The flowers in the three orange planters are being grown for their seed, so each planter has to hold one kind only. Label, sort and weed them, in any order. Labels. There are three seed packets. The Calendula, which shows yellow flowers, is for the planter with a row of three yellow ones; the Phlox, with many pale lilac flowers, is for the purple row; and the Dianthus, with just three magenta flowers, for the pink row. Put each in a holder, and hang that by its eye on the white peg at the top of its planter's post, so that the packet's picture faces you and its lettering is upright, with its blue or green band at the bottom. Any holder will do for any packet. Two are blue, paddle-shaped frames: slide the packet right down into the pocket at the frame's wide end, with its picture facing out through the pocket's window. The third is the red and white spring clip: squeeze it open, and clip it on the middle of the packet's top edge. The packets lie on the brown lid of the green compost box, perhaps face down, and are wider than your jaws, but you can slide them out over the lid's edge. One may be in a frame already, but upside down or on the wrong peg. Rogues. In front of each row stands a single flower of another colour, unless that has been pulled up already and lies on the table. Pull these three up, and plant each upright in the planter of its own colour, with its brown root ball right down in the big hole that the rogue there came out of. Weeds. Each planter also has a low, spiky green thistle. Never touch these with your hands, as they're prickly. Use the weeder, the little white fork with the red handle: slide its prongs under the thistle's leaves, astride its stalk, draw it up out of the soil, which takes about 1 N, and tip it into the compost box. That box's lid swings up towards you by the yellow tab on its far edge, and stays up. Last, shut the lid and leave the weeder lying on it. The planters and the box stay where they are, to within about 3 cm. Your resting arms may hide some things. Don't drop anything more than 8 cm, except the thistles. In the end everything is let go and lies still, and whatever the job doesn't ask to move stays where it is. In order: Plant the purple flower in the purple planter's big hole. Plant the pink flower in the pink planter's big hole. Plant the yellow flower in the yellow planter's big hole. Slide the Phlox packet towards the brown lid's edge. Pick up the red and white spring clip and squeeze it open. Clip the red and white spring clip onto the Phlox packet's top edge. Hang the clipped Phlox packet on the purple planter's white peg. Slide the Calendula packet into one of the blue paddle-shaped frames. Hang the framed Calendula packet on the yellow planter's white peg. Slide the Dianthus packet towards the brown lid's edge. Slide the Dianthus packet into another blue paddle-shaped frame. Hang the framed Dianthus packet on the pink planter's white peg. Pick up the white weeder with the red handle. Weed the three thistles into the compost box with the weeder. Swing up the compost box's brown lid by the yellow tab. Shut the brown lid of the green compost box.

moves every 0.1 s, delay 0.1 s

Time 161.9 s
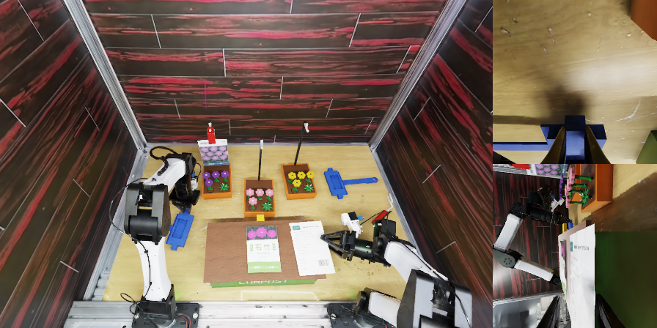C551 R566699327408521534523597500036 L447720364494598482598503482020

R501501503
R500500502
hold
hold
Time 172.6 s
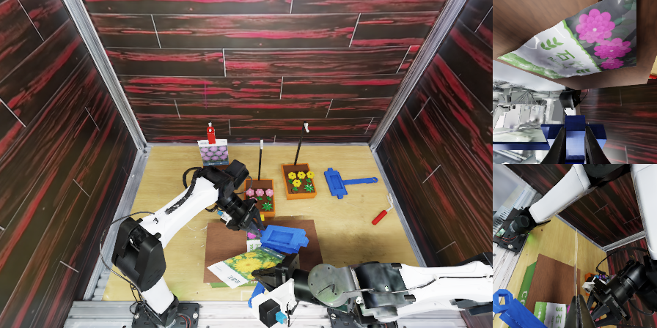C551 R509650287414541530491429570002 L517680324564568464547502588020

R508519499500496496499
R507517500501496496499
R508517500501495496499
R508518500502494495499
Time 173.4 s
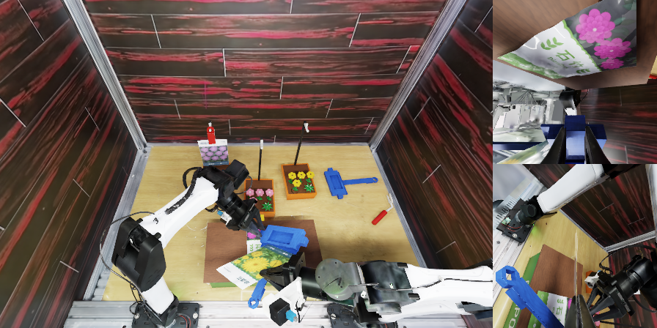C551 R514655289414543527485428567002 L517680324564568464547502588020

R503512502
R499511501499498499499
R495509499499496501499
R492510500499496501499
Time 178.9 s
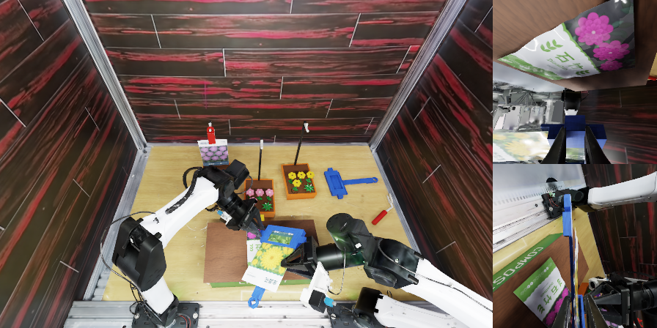C551 R528666296416554500448420531017 L517680324564569465547502588020

R518499486497493497500
R525493486497492497500
R528484484498492499500
R528481486495496499500 L495502499504503503490
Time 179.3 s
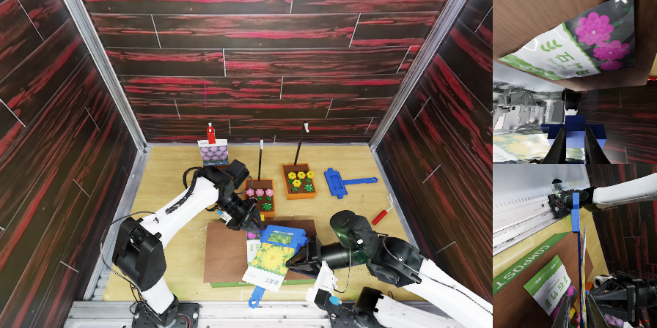C551 R534665296417556498446422532017 L517680324564568464547502588020

R526483488491500499500 L488505499508506507490
R521486492486505498500 L484504499513510511490
R517487495483510498500 L482503501518513513490
R512488498481513497505 L482500501521515513490
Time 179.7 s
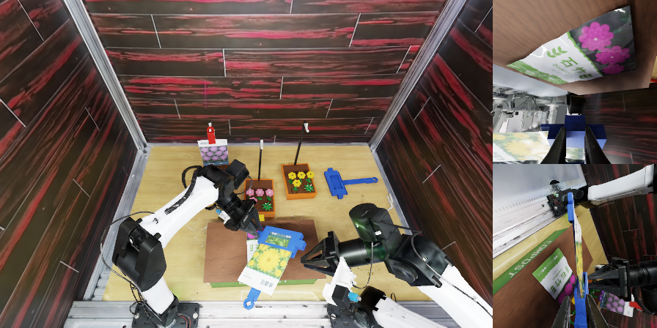C551 R541659296417556500449425542017 L515680324558574466552498585020

R510489501479515497505 L481501502522517513490
R509489504478517497500 L480500502523518512490
R508491505478519497500 L481498503523520511490
R507491504478519498500 L481496503523521510490
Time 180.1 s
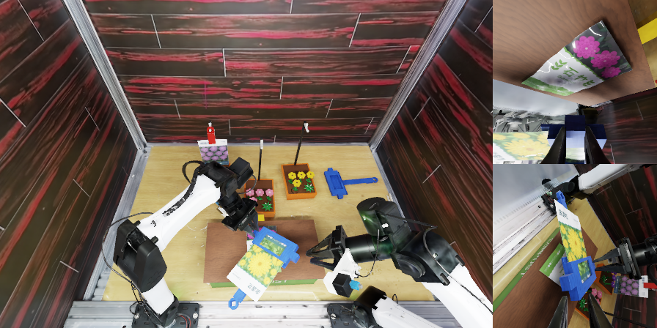C551 R543656299419558504455433560022 L512680324547584471564490576020

R507491505478520498500 L482494504523522509490
R507491507478521498505 L483493504523522508490
R506492508478521498505 L484493504523523508490
R505493508478521499500 L484492504522524507490
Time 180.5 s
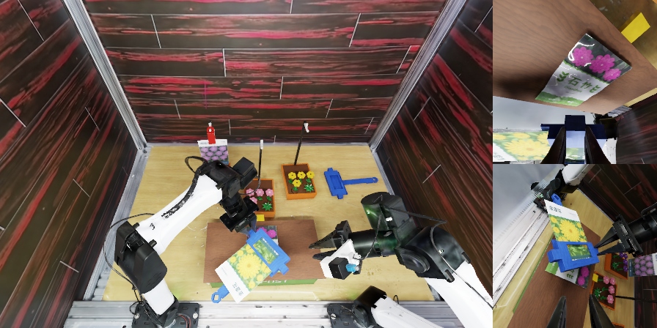C551 R545653302421560508470449581026 L508680324535591479580483558020

R505492509479521499500 L485491505522525507490
R505491510479522500500 L486492506522525506490
R504490511480522501500 L486492505521525506490
R503491511480522501505 L487492505521526506490
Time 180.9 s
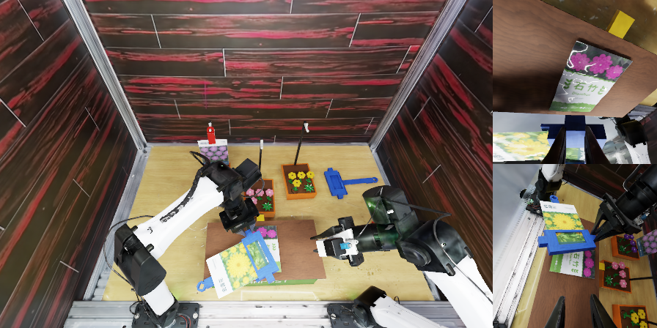C551 R546651305423562512486464592026 L507679324528595485590479538020

R502491512480522502505 L488492506520526506490
R502490513481523502500 L489492507520527506490
R501489515481523503500 L489493508519527505490
R501489515482523504500 L489492508519527506490
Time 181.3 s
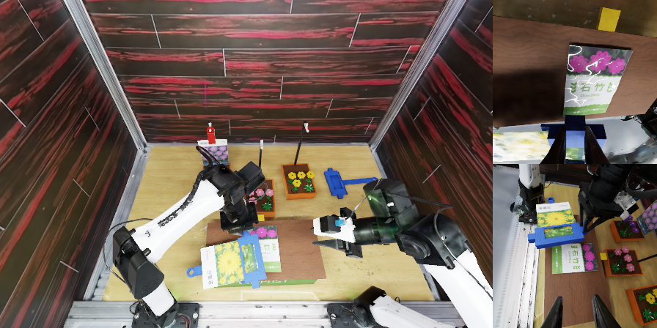C551 R546648310425564518509483598031 L505679323521597492597480509020

R500488516482523504500 L489493507519527506490
R499489517483524505506 L489494507519528507490
R498488518483524505506 L488494508518528507490
R498489519484524506505 L487496509517527508490
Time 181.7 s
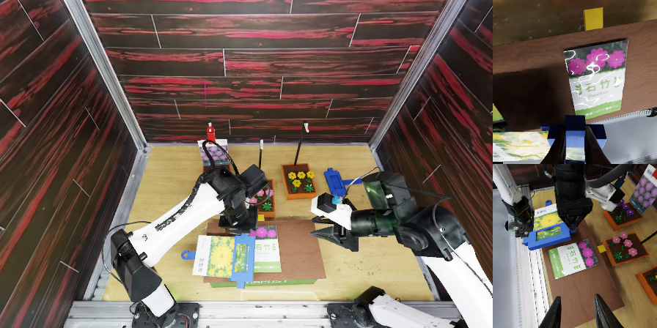C551 R546646314427565522529500596035 L504678323517599499597483486020

R496487520484523506500 L487498509517527509490
R496487521485523507500 L487499508517527510490
R495487521486523507500 L486499508517528511490
R495487520486523507500 L486497510517528511490
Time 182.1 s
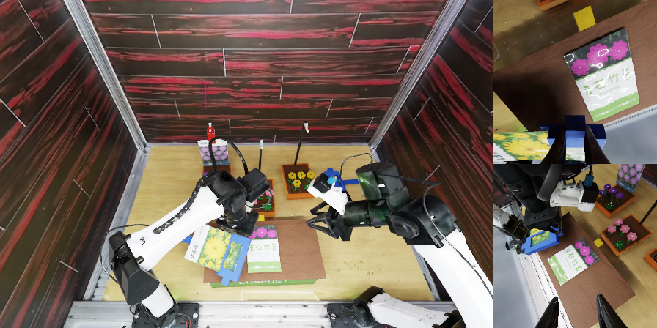C551 R545645321431567526551520583038 L501678323511599505590493458020

R494487520486523507500 L486497511516527511490
R493488521486523508506 L486496512516527511490
R492489520486522508506 L486496512516527512490
R492490520487522508505 L486496513516527512490
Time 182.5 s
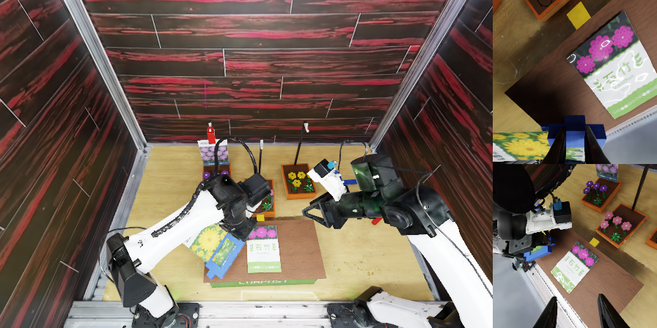C551 R544644326434569530566534567042 L499679324505599511579503439020

R492490520487523508500 L487495513516527512490
R491490519487523508500 L486495514516527513490
R491490519487523508500 L487494514516527513490
R491490520488523508500 L487494515515527513490
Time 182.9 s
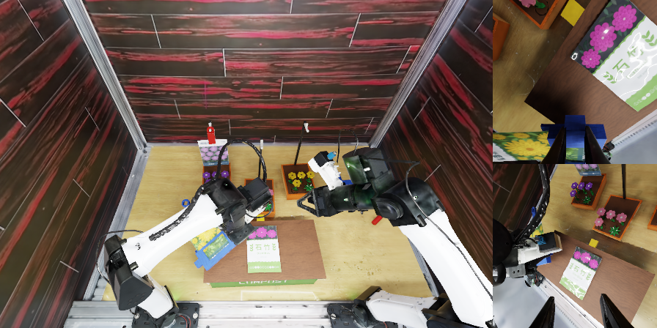C551 R542644331437570533576547545046 L496679325499598518560515422020

R492491519488523508500 L487494515515527514490
R491492519488523508500 L487494516515527514490
R491492518488523507500 L487493515514527514490
R491493518488524507500 L487492516514527514490
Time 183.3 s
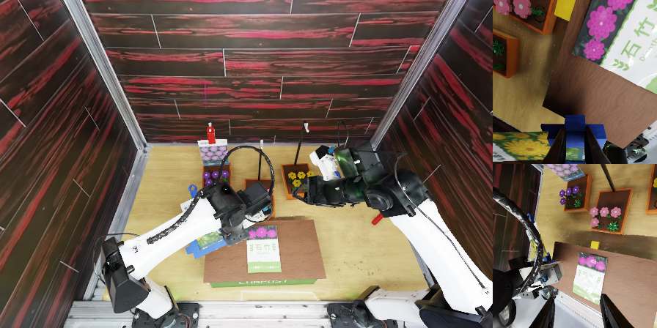C551 R540644336441572536580556519046 L493679326494597525537526411020

R491494517487524507500 L488492516514527515490
R493496516487524506500 L488492515513527515490
R494497516487524506500 L488492515513527515490
R494499514487525505500 L488492515513526515490
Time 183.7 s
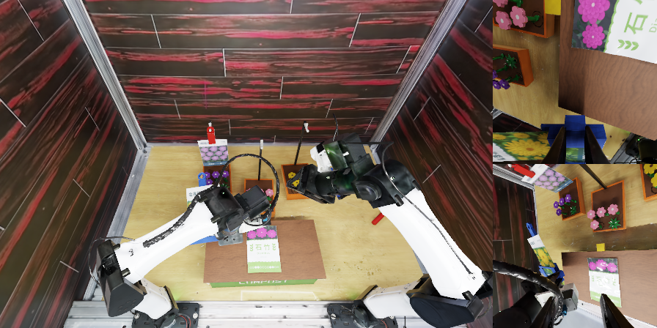C551 R536643342445574539578562493046 L490679328490594532510533406020

R495499513486525505500 L489491515513526515490
R494500514487525504500 L490491516513526515490
R495500515487525504500 L491491516513526516490
R495503514487525504500 L491491516513526516490
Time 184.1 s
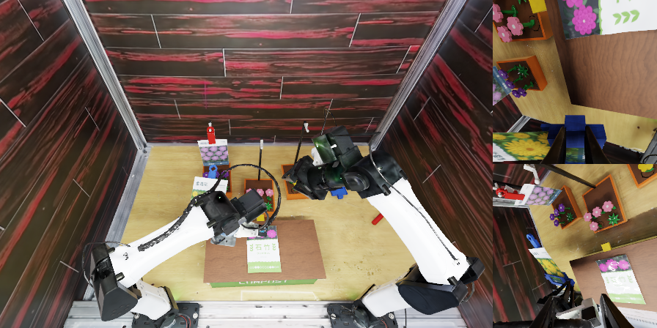C551 R534643347451577541568563463046 L487679330488591540480537409020

R496504514488526504500 L492491516513526516490
R495505515489526504500 L493490517514525516490
R493505516489526504500 L494490517514525516490
R487508521492525505500 L495489517515524516490
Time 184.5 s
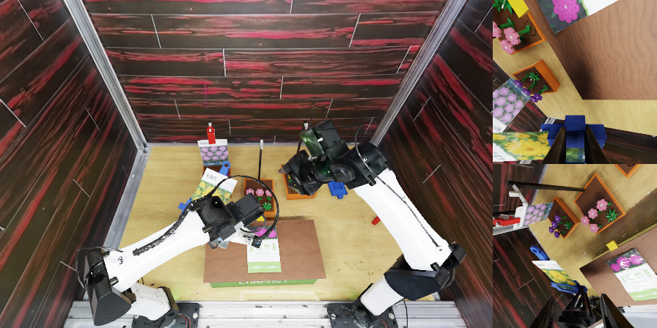C551 R532644351456579542555561443046 L486679331487588546457537418020

R484511524494523505500 L496489516515523516490
R487509519496517503500 L497489515514517512490
R488508517499510502500 L498489514513514510490
R489508514501506501500 L498489513513512509490
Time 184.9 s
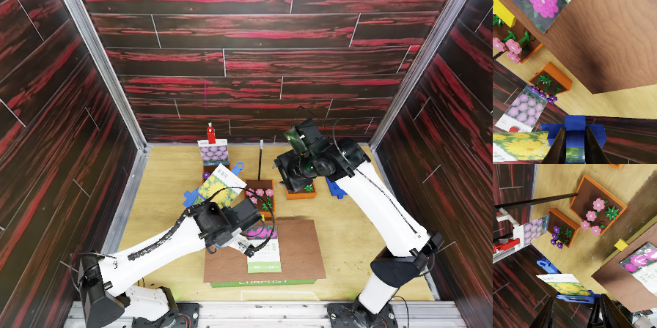C551 R528649357462582542541556428046 L485679333487583554436534431020

R490510511502503500500 L497489512512511508490
R490514510 L497489512512509507490
R490514509501500498500 L497489512512507506490
R491510508 L498489511511505505490
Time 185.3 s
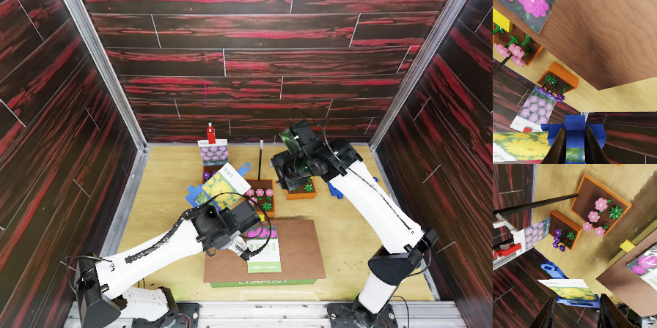C551 R525653359462582543538556426046 L485679334488580558426532440020

R492507508 L497492509512509508490
R493508507 L495493508513514511490
R494508505 L494496506514516514490
R495507504 L494494507515516514490
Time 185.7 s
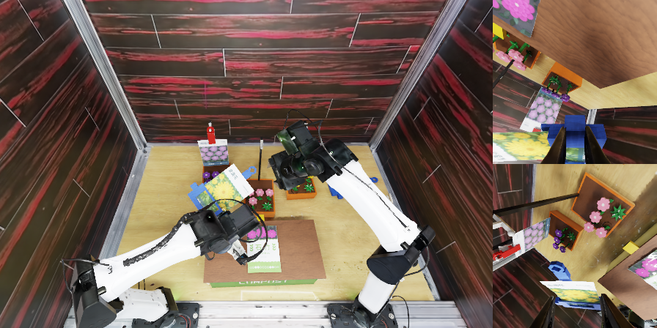C551 R524654360462582543537556426046 L483681333488578562417527451020

R495504503 L497491509514511509490
R496503503 L498489510513508507490
R496503503 L499488511513507506490
R497503503 L499488510512505505490
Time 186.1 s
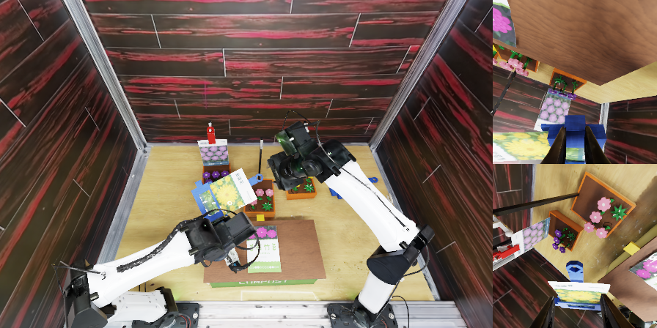C551 R524654361462582543538556426046 L483682333490574566411522461020

R499502502 L499489509511503504490
R500501501 L499488509510501502490
L499489509509499501490
L498489508509499501490
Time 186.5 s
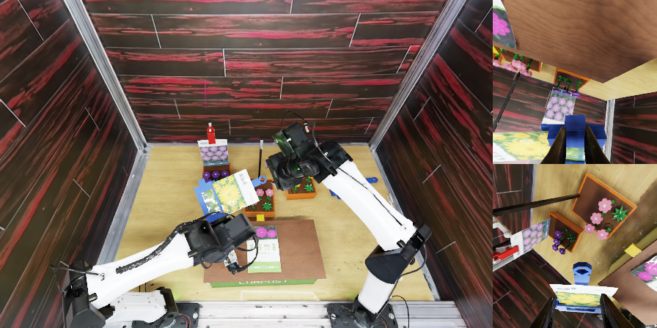C551 R523655361463582544538556427046 L484682333490572568408520466020

L497489508509499500490
L497491507508499500490
L498492505506499500490
L499495504504499501490
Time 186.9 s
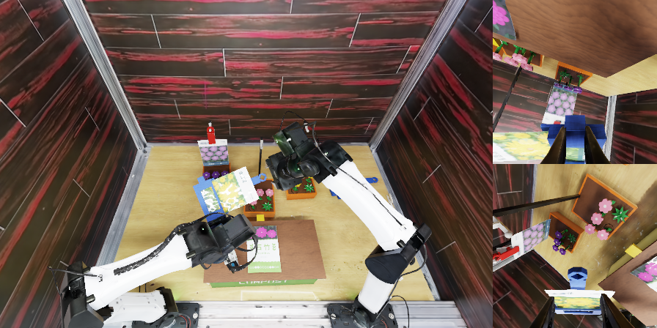C551 R523655361463582544538556427046 L483680335490569572408522466020

L500498502
hold
hold
hold
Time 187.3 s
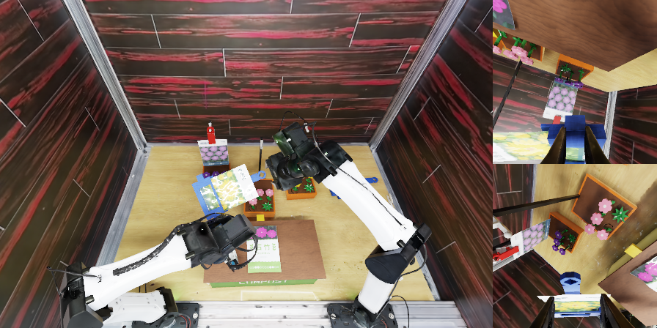C551 R523656361463582544538556427046 L483679336489566574409523467020

hold
hold
hold
hold
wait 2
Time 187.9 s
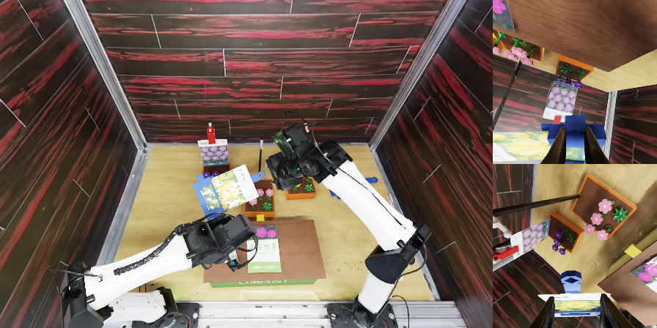C551 R523656361463582544539556427046 L483679336489566574408522467020

hold
R496505504
R493509507
R491512509499500499500
R492510508
R492511509
R492508509
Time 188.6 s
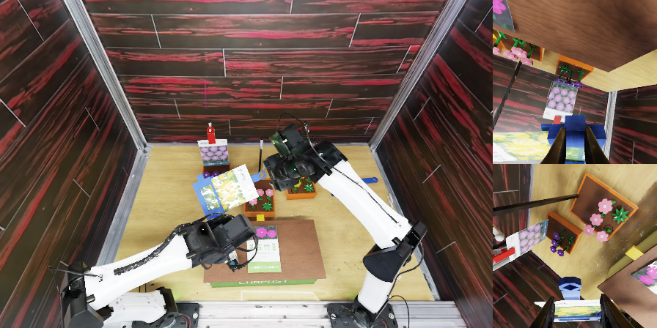C551 R522659363465583542540554426046 L483679336489566574408522467020

R492505509
R492506509
R492508509
R492510510
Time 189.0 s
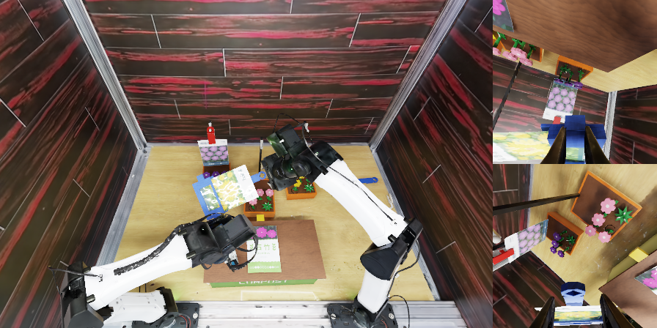C551 R520660364464583543539555427046 L483679335489567574408522467020

R494509508
R495508506
R497507505
R497506504
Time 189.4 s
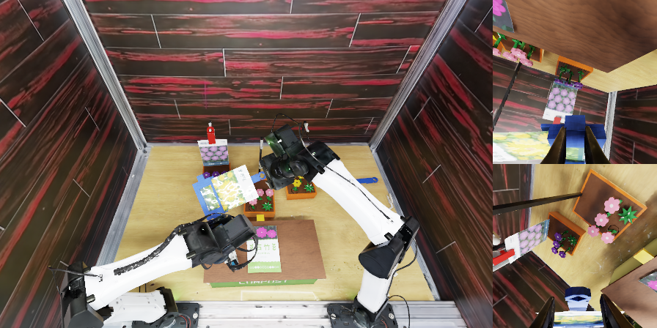C551 R519661365463582544539556427046 L483679335489567574408522467020

R498506504
R498507504
R498506503
R499503502
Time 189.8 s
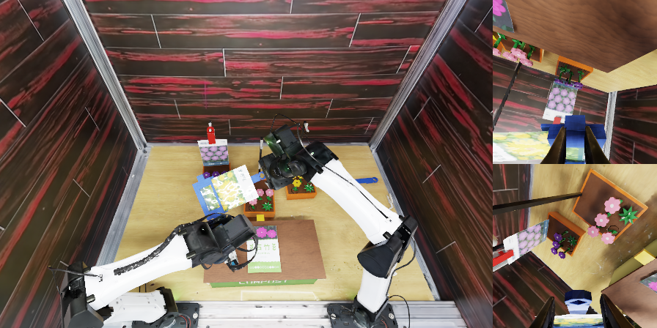C551 R519662366464583543539555427046 L483679335489567574408522467020

hold
hold
hold
R500499500500500499469
R500499500500500499469
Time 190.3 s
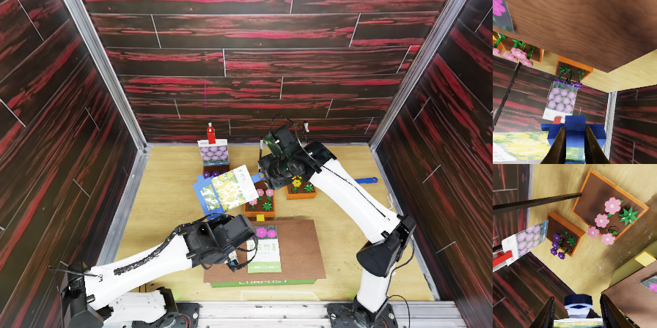C551 R518663366464583543539555427039 L483679335489567574408522467020

R500499500500500499483
R500499500500500500490
R501499500500500500490
R501499500500500500490
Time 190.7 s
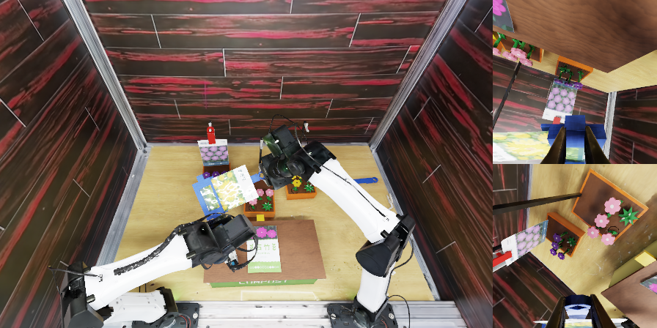C551 R518663366464583543540555427026 L483679335489567574409522466020

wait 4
L500500500500500500525
L500500500500500500525
L500500500500500500518
hold
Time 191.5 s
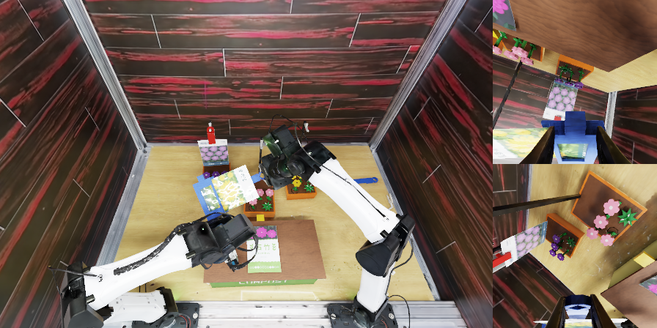C551 R519663366465583543540554426026 L483679335490567574409523466043

R499498500
R499498500
R499498500
R499498500
R499498500 L494500495499498501500
R499498500 L489499490499496503500
R499498499 L487492483499495503500
R499499499 L487484478499494503500
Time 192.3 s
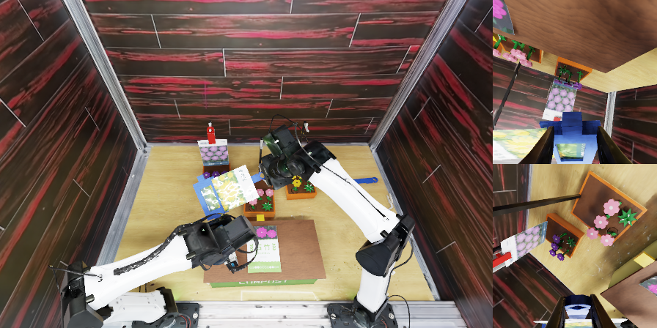C551 R519663366465583543540555426026 L482679333488567573408521466044

R502495505506497497490 L491481476498493500500
R506490511512494494490 L493484475497493498500
R512483515518491490490 L498490475492491494500
R517478517522490488490 L502494476489489489500
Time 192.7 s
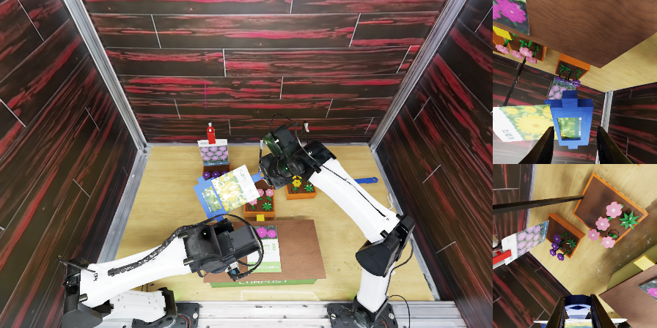C551 R519662367466583545545556431026 L484673327489569572410523464044

R523473517524490487490 L508497479486486485506
R528469516526490486490 L512500481484485483506
R532464517527491486490 L515503483483483483506
R532463518527491485490 L518505485482482484500
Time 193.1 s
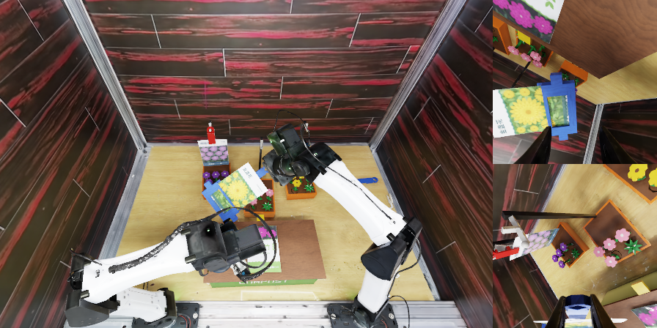C551 R524657372470576557562561451026 L489669321494579562420533450050

R532464518526491484490 L525507488483480484505
R533466519525491483490 L532509490483479485500
R534469518524492482490 L536512494483479484505
R534469518524492483490 L538513496484479484500
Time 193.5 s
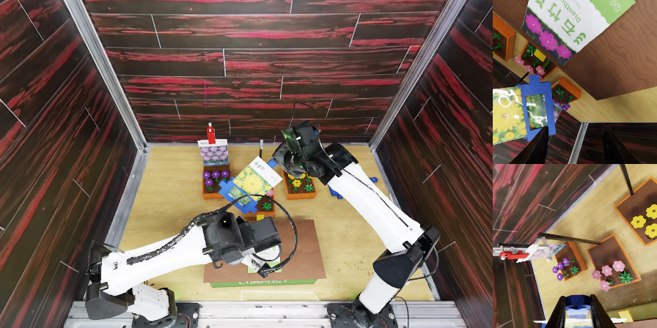C551 R533650376474567569575559471026 L501671319498587549434536434056

R526473513519495487490 L526511497488483487500
R527471515520495487490 L529510498487484486500
R529469517522495486490 L532511499486483485500
R535468521524496484490 L537512501484481484500
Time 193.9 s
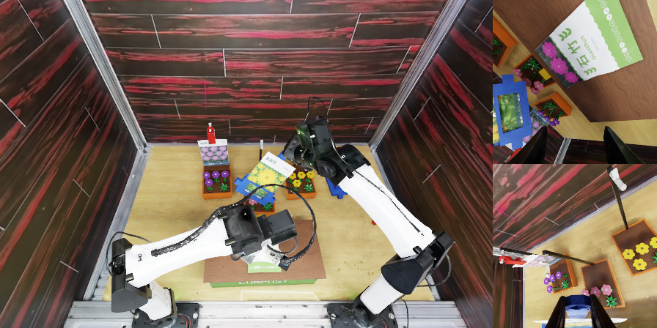C551 R540646380477561576584552484026 L509674318502592539447534422057

R538465524526497483490 L538515501482480484500
R535462524527498482490 L534515499481479485500
R532463523527499482490 L531513498481479486500
R528464521527499481490 L529511497480478487500
